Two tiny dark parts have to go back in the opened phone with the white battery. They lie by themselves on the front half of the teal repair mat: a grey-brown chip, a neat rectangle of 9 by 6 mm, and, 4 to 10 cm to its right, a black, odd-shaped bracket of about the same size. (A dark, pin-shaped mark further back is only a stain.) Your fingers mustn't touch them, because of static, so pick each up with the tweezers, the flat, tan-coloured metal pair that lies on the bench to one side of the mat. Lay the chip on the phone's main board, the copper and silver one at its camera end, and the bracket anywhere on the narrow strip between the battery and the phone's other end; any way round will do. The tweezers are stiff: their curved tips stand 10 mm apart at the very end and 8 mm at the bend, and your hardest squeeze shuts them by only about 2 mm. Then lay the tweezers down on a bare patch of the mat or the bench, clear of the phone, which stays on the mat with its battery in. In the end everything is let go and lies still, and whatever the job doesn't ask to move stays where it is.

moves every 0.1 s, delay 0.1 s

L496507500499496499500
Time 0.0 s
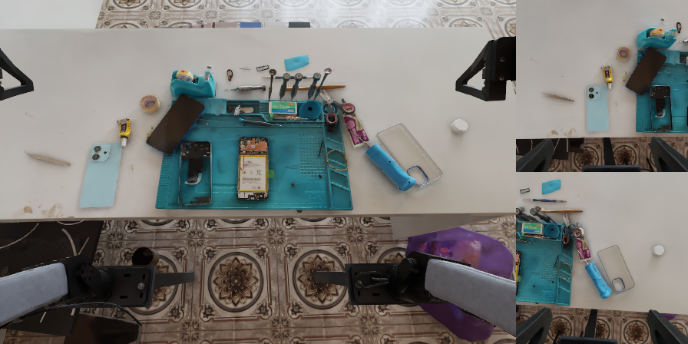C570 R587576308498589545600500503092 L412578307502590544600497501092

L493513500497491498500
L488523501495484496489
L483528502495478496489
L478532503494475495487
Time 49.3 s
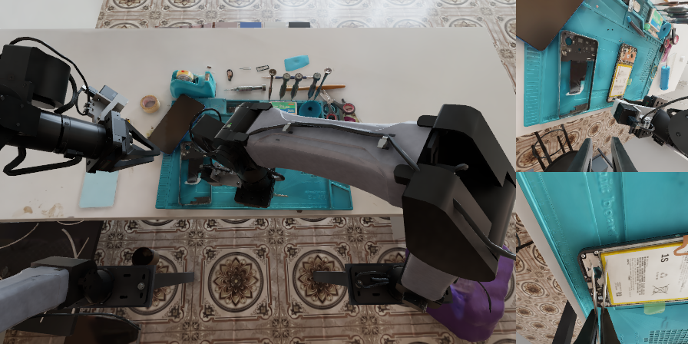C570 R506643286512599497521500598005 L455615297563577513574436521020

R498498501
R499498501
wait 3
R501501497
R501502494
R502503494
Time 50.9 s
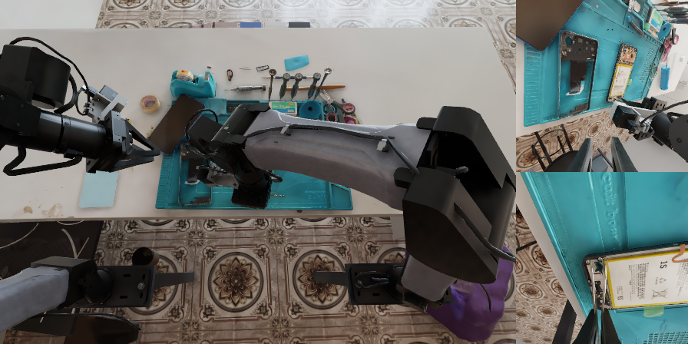C570 R504643286511599498520500598006 L455615297563577513574436521020

R505504497
R502502499500501500508
hold
hold
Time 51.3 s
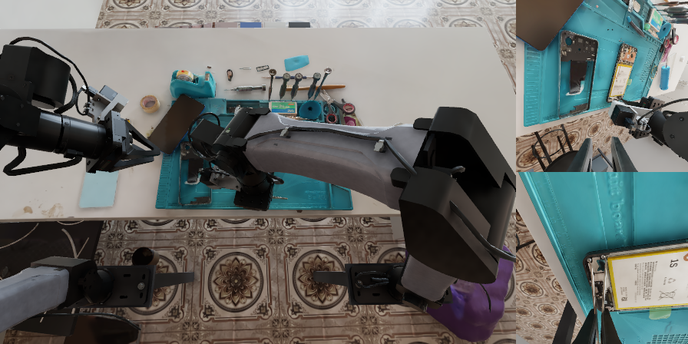C570 R505645285512599497520500598006 L455615297563577513574436521020

hold
R500499500
hold
R500497500
R501496500
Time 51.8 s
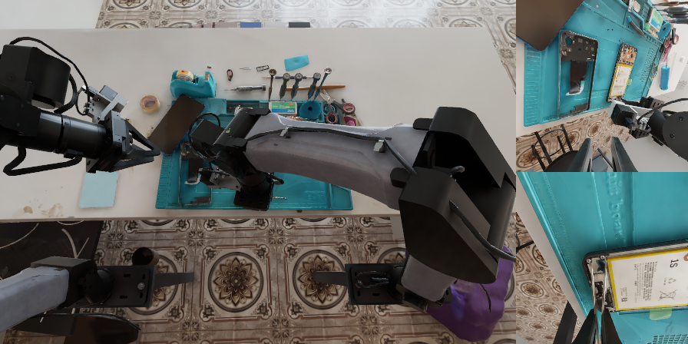C570 R505645285512599497521500598007 L455615297563577513574436521020

R500493500
R501489500
R500482500
R501475500
R507470503501504502500
R512465507502508504500
R520470511503514507500
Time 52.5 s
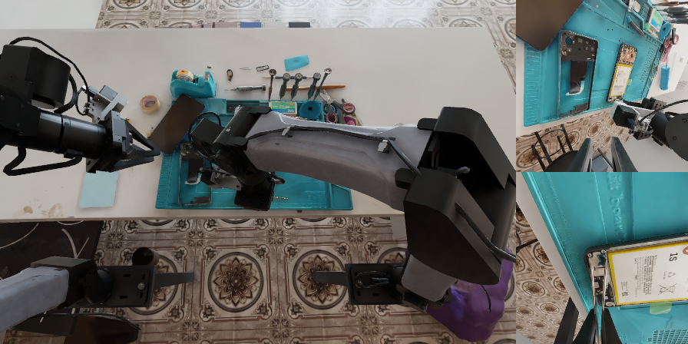C570 R506644285513599497522500598007 L455615297563577513574436521020

R529480515503519507500
R535492515503521507500
R530497517504522509500
R524497519506522511500
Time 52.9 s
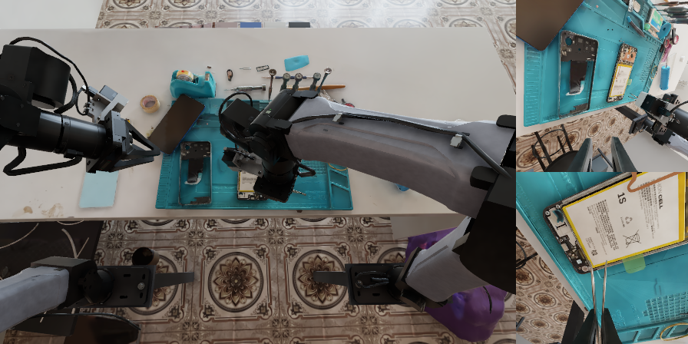C570 R517639289508600499541498591007 L455615297563577513574436521020

R521495521507522513500
R518496522508522514500
R517497522508521514500
R507496517506515511500
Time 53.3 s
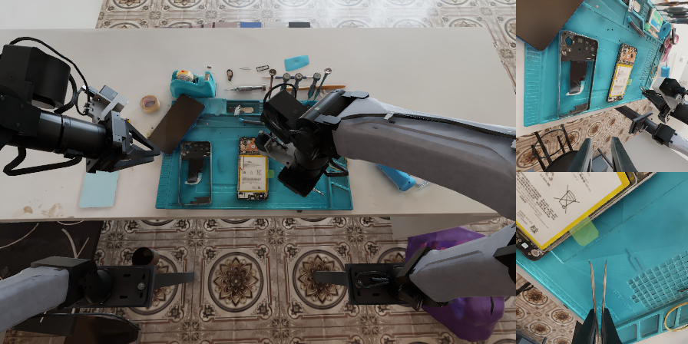C570 R527640293502600502559497581007 L455615297563577513574436521020

R500500515505509509500
R496504513504505508500
R498507511504504507500
R498506510503503506500
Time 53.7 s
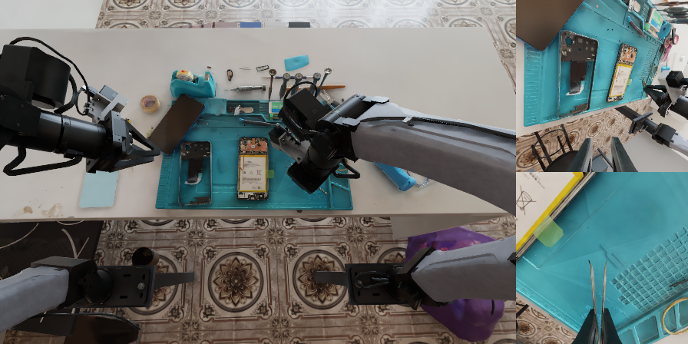C570 R532643296497600506570498572007 L455615297563577513574436521020

R495504508503502505500
R492503508503501505500
R493504507502500504500
R494505506502500504500
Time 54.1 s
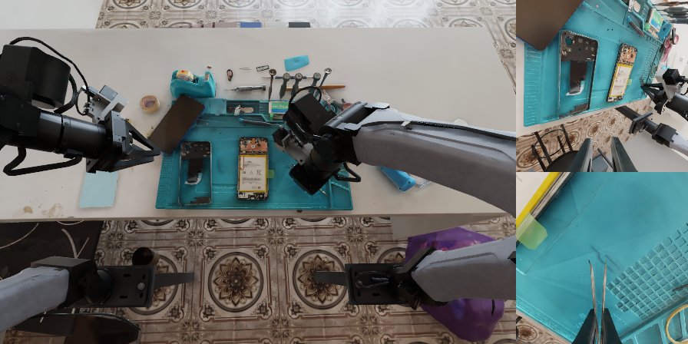C570 R533646296496600507571498570007 L455615297563577513574436521020

R495507505501500503500
R495506505
R495503505
R495502505
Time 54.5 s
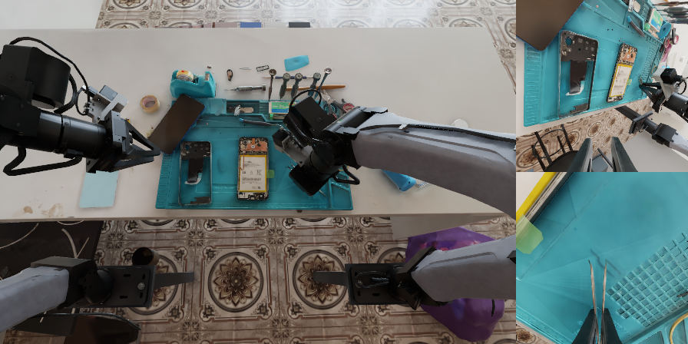C570 R532648297494599508572498570007 L455615297563577513574436521020

R496501504
R496501504
R497501503
R497501503
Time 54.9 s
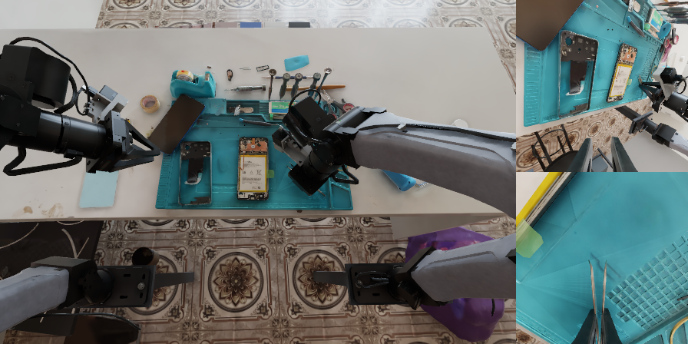C570 R532648297494599508572498570007 L455615297563577513574436521020

R497499503
R497499503
R497499503
R498499503
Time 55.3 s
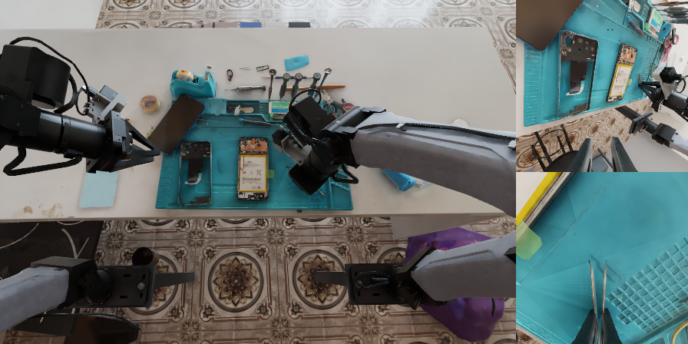C570 R532648297493599508572499570007 L455615297563577513574436521020

R498499503
R498499502
R499499502
hold
hold
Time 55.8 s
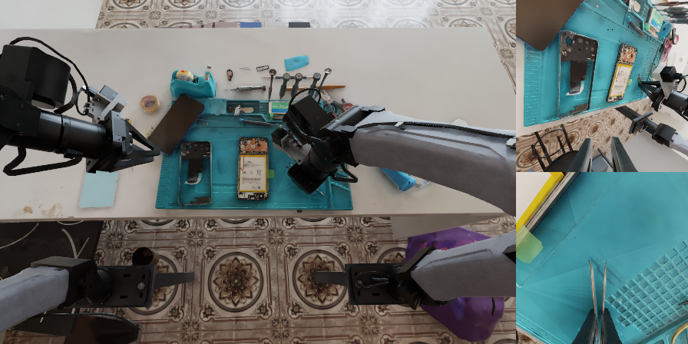C570 R531648297493599508572500569007 L455615297563577513574436521020

hold
R500499500501500500514
R500499500501500500511
R500499500500500500505
hold
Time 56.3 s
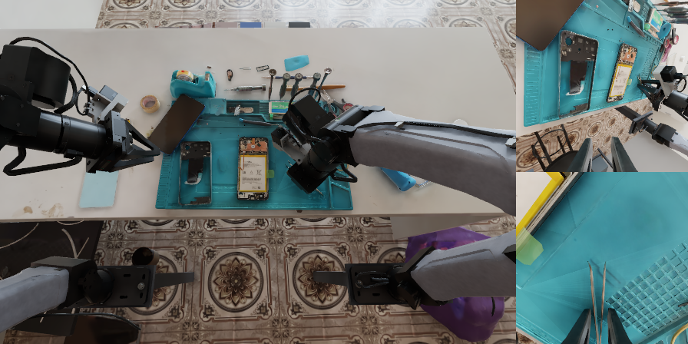C570 R531648298492599508572500569018 L455615297563577513574436521020

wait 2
R501490499
R501480499
R500465500501500500508
R502454498500500500508
R504444495500500500514
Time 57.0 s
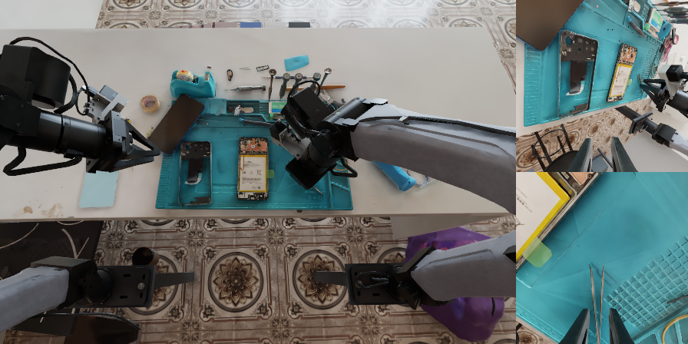C570 R530645299492599509572500569021 L455615297563577513574436521020

R506441492499500499510
R509460489497500498505
R510479486496500497500
R511494485495500496500
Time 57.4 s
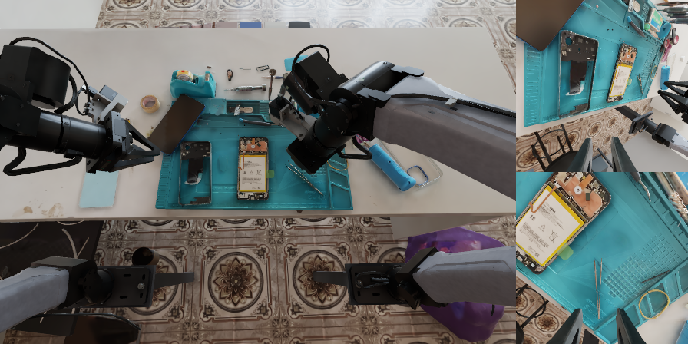C570 R528628302489599513572499569034 L455615297563577513574436521020

R509497488497500497500
R506496491
R505495493
R504495494
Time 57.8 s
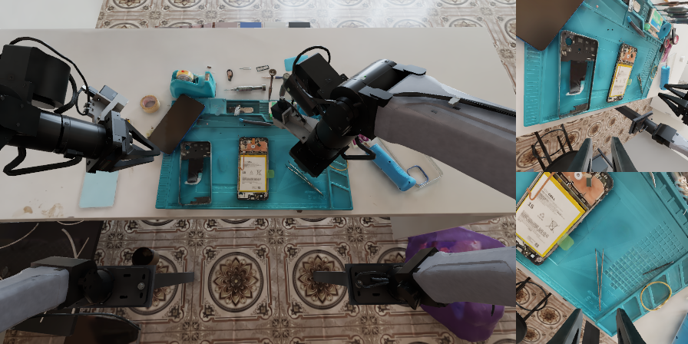C570 R530628300491599509572500570034 L455615297563577513574436521020

R503496496
R502498497
hold
hold
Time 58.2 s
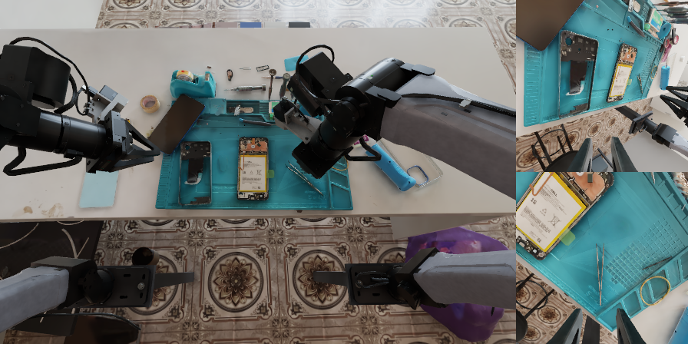C570 R531627299492599509572500570034 L455615297563577513574436521020

hold
hold
hold
hold
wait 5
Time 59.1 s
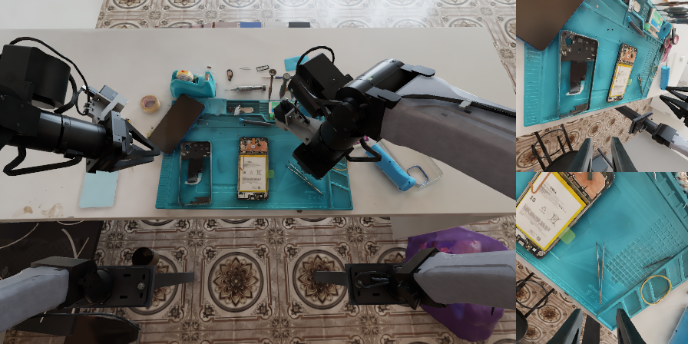C570 R531627298492599509572500570034 L455615297563577513574436521020

hold
hold
hold
hold
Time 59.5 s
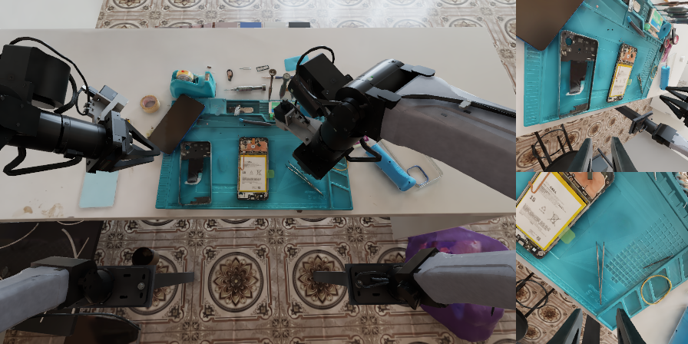C570 R531627298492599509572500570034 L455615297563577513574436521020

hold
hold
hold
hold
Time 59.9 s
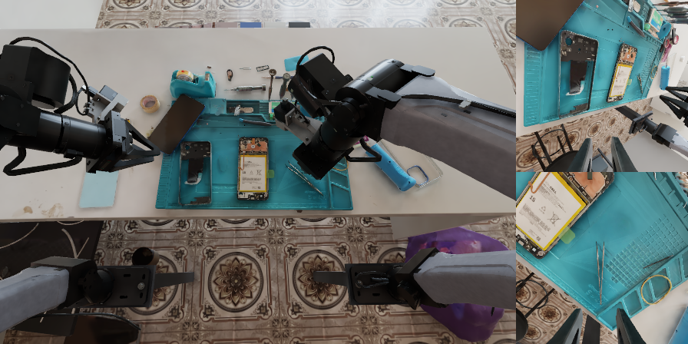C570 R531627298492599509572500569034 L455615297563577513574436521020

hold
hold
hold
hold
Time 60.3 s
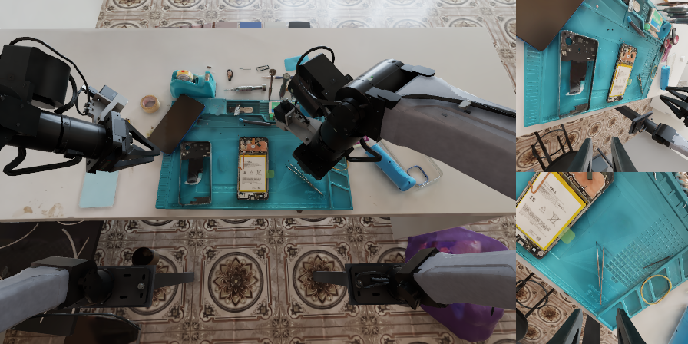C570 R531627298492599509572500569034 L455615297563577513574436521020

done
